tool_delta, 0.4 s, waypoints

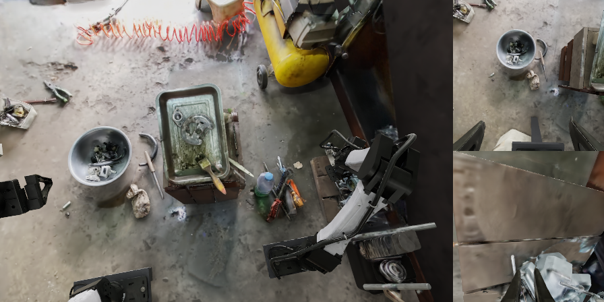R 464 988 235, 33 94 5, 89 -33 32, 12. L -427 514 92, -9 88 47, 98 1 18, 92. Camera 1156, 0 95 32, 100 0 0

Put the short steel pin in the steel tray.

R489489509504498499499 L500500500500500500500
